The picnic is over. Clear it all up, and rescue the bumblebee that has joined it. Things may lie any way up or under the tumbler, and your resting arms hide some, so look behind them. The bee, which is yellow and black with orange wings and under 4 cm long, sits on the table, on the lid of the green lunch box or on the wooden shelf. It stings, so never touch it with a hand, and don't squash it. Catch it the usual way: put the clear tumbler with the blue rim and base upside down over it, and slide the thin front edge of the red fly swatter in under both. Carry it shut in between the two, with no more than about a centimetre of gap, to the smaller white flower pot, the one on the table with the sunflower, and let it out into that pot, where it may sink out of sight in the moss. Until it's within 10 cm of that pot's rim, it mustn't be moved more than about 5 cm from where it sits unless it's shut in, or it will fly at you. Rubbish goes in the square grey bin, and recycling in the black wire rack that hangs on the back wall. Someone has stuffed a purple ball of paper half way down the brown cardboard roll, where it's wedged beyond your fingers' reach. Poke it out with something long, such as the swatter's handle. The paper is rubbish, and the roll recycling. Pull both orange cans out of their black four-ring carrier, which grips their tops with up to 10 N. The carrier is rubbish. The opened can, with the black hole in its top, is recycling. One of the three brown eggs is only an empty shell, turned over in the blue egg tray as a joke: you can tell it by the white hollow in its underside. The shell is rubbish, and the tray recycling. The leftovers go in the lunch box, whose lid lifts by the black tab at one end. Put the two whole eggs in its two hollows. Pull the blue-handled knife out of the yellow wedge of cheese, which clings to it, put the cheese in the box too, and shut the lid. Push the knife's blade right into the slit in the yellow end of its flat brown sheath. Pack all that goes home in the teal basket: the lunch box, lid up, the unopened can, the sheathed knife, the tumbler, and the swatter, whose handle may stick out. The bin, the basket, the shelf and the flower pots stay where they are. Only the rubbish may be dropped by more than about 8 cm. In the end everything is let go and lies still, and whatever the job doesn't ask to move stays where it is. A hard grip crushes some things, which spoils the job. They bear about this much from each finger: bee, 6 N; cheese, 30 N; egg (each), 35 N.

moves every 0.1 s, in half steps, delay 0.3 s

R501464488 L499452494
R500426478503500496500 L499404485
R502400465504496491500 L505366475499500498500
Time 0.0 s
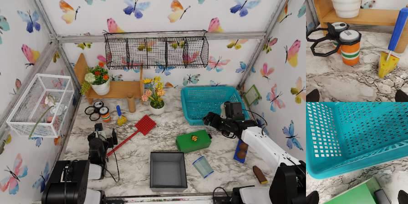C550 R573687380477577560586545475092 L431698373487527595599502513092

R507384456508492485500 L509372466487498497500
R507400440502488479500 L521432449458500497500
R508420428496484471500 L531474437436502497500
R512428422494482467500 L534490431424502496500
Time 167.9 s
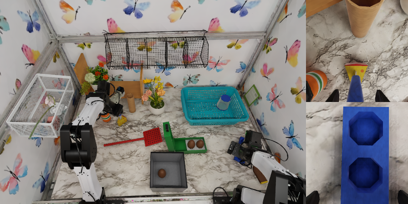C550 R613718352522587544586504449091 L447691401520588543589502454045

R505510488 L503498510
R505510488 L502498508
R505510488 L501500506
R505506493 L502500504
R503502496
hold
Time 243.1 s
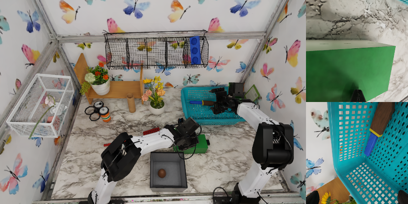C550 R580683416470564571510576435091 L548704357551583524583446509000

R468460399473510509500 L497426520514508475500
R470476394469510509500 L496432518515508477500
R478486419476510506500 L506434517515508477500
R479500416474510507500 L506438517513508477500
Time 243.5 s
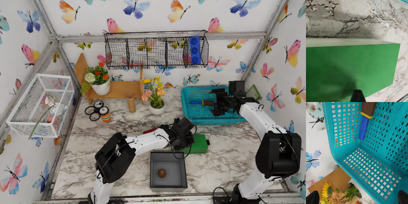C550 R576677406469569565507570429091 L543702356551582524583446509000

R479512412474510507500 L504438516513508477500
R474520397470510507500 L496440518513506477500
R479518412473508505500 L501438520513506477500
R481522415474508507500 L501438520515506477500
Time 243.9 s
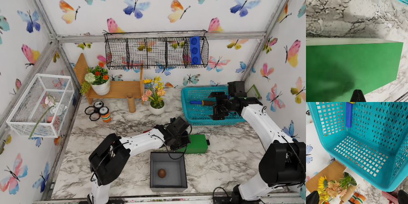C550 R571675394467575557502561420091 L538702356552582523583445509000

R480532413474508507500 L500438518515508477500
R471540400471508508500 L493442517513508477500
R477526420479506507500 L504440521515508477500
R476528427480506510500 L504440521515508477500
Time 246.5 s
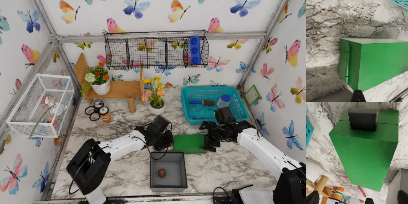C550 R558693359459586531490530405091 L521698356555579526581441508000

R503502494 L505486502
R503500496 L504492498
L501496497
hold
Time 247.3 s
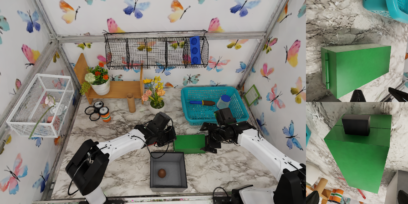C550 R558694358461587530489528405091 L525693359561574529576436504000

L497504499
L497504499
L499504498
L499504498
R486526503
R475554504499500498500
R476554506 L497504499
R474548511497500499500
R479536520 L499504498
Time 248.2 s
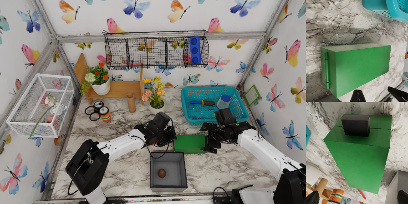C550 R558696358461587530488528405091 L525693359561574529576436504000

R478526527494494501500
R478518532486488503500
R476516533477484503500
R474510529473480505500
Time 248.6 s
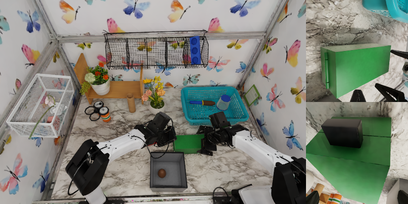C550 R556703358461588528488526404091 L525693359561574529576436504000

R471526506470478502500
R465538489468476503500
R467544483477482503500
R471540483483486502500
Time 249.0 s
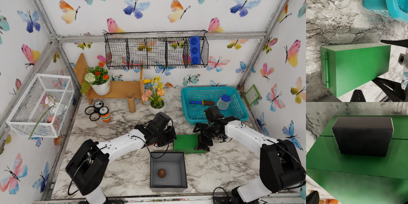C550 R552707363460591513494511401091 L525693359561574529576436504000

R473536482488490502500
R477532487490492503500
R480532488492494502500
R482530487492494502500
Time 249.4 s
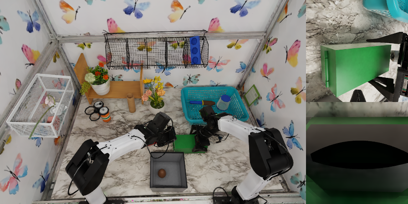C550 R550713362460591502499502400091 L525693359561574529577436504000

R484528486492494502500
R490524489494496501500
R495522494496496500500
R497520495495496498500
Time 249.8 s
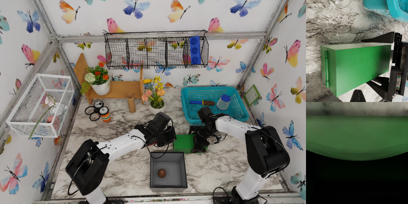C550 R549714362459591501500501400091 L525693359561574529577436504000

R497518495495496498500
R496518493495496498500
R496518493496496500500
R496516493496496500500
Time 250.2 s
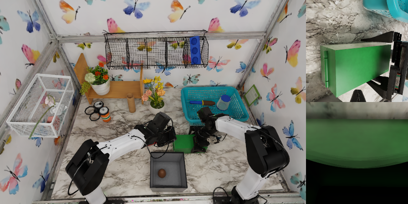C550 R549715362460592502500502400091 L525693359561574529577436504000

R496518493496496500500
R496518493496496500500
R495516494496496500500
R494512492494496501500
R494506492
R493498495
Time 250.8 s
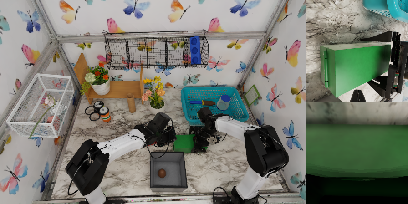C550 R549716362461592502500502400091 L525693359561574529577436504000

R494494497
R495494496
R496494497
R496494497
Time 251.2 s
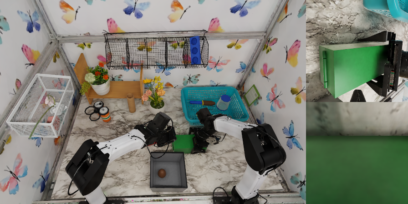C550 R549718362461592499501499400091 L525693359561574529577436504000

R496496497
R496496497
R497496499
R499496498
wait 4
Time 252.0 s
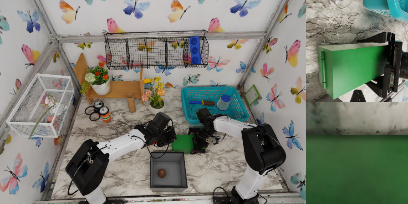C550 R548718361460592498502499400091 L525693359561574529577436504000

R502498504
R502498504
R502498504
R502498504
R502498504
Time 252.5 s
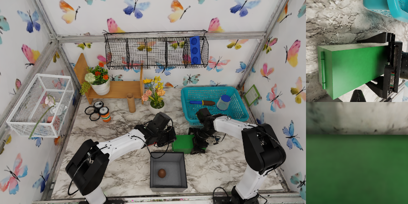C550 R548718361460592498502498400091 L525693359561574529577436504000

R502498504504502500460 L500500500500500500490
R502498504504502500460
R500500500500500500460
R500500500500500500460
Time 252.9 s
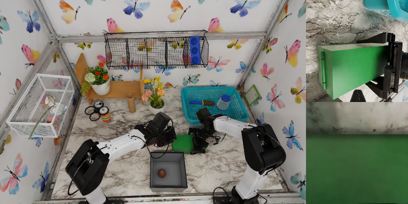C550 R548717361460592498502499400078 L525693359561574529577436504000

R499498503501500502460
hold
R497474504 L491480500
R496450505 L483462502501502497500
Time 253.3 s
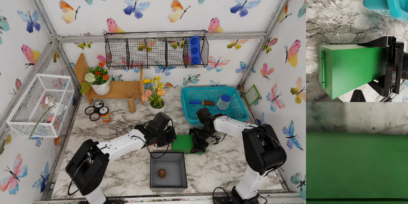C550 R548717361460592498502499400079 L525693359561574529577436504000

R496432505 L478450500
R494422510508500503490 L475432504504502495500
R495416512509502504490 L477424503507504492500
R496418509509502504490 L479424502507504492500
R497442508506502503490 L487448500504502495500
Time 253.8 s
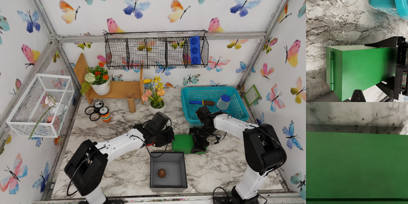C550 R548713360462592494503495400079 L522693358559576527578438506000

R502466508506502503490 L496468500
R502484508506502503490 L502480499
R501486511506502503490 L503482501
R500484513509502504490 L503480501
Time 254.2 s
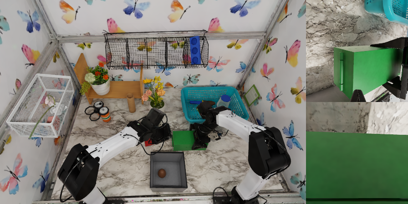C550 R548705360461592495503496400079 L518687358560575528577437505000

R500484513509502504490 L503480501
R500484513509502504490 L503480501
R500484513509502504490 L503480501
R500486513508502503490 L503480501
R499486512506502503490 L503480501
R498492510505502502490 L503482501
R497494508 L503484501
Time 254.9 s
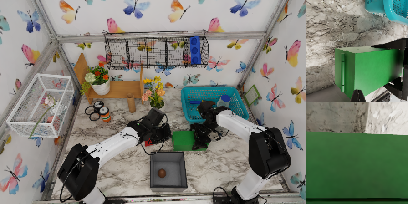C550 R548705359461592495503496400079 L518687358559575528578437505000

R499496507 L504490503
R498498505 L502494504
R499498503 L502494504
L502494504
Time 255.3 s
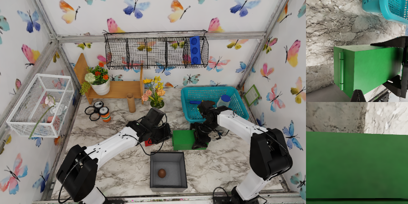C550 R548703360461592497503498400079 L518685358561574528577436504000

L502496504
hold
hold
hold
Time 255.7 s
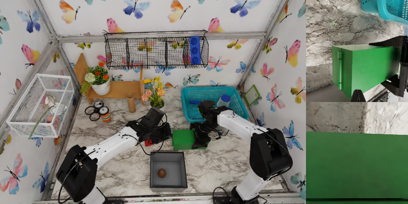C550 R548703361461592497503499400079 L519684358561574529576436503000

R498454501
R497412499
R496378497
R500372487
R521404496494502497490
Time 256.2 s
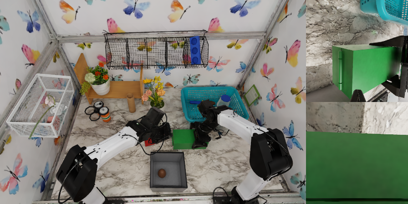C550 R548701361461592498502499400079 L519684358561574529576436503000

R533428512489504497490 L499508498
R545468535492506497490 L498508496
R549506556494508497490 L498508496
R544534563494506497490 L498508496
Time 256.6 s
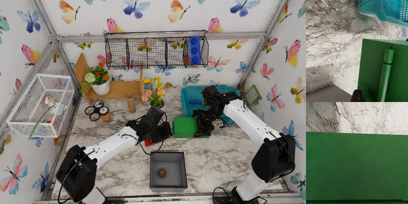C550 R549677366460591506500507400079 L519684359561573529576435503000

R528536551 L498508496
R526528559502500499490 L498508496
R529520566506502499490 L498508496
R536520578509504500490 L498508496
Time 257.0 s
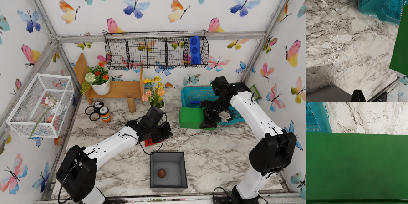C550 R556675374461591509492507401079 L519684359561573529576435503000

R530522570507502501490 L499508498
R530524575509502500490 L499506498
R529524577509504500490 L499504498
R532522587512504501490
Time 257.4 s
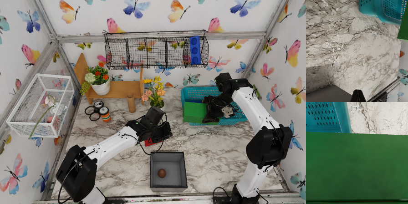C550 R562675383461591514488510401079 L519684359561573529576435503000

R525522575509502500490
R529524577510504502490
R530522579510504502490
R531520585513504503490
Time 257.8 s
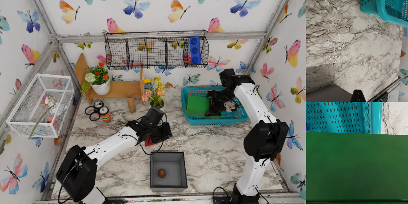C550 R567676394462590521483515403079 L518684358561574529576435504000

R524520578513502503490
R523524567508502503490
R516524557505502504490
R515524551505502504490
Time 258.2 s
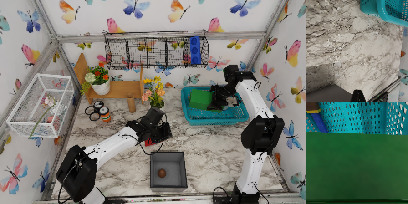C550 R573676405463589527478520405079 L518684358561574529576435504000

R509526540500502504490
R507524535
R504522534500502504490
R503524528
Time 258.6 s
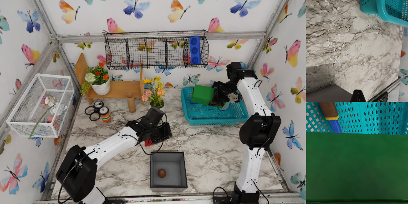C550 R577677412464588532475524406079 L518684358561574529576435504000

R503526523498502505490
R503524528498502505490
R502524526498502505490
R498522521500498504490
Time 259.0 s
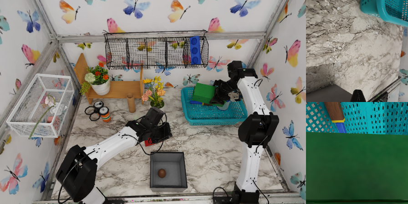C550 R579677415464587533473524407079 L518684358561574529576435504000

R494520514501496502490
R493520513501494502490
R493520513
R495520512
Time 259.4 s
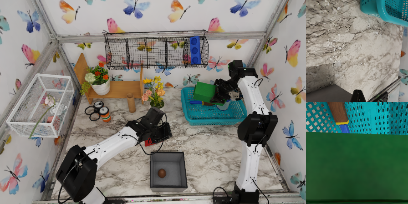C550 R580677417465587534471525407079 L518684358561574529576435504000

R493520513
R495520512
R495520512
R495518512
R496512509
R498506505
hold
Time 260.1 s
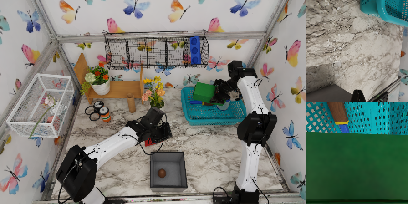C550 R580678418464587534472525407079 L518684358561574529576435504000

hold
R498528496493500499490
R497560495486500498490
R497574495483500498490
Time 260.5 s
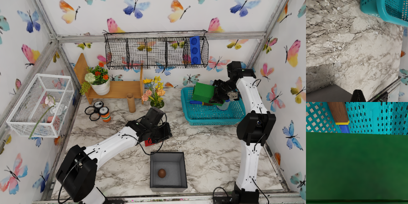C550 R580680419463587534473525407079 L518684358561574529576435504000

R495590491478500496490
R492594493478500496490
R494586492481500494490
R493578490484500495490
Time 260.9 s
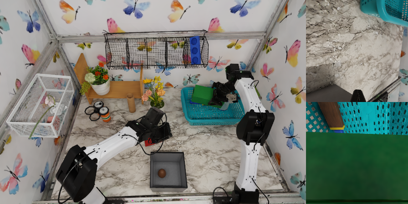C550 R580686418463588530473520406079 L518684358561574529576435504000

R494562489490500494490
R498550492497502495490
R501558493499502494490
R502554495
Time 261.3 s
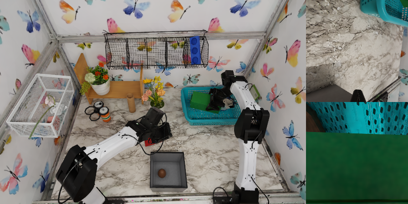C550 R579699418463590522474513404079 L518684358561574529576435504000

R502532499503502494490
R503520501504502495490
R503516501
R502518495500502496490
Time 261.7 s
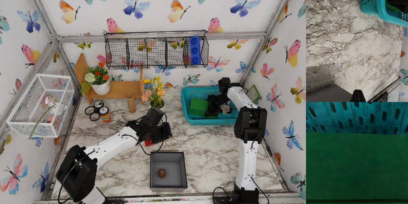C550 R579711417463591519474510404079 L518684358561574529576435504000

R503516492497502495490
R502518490495500496490
R502518490495500496490
R503508494498502496490
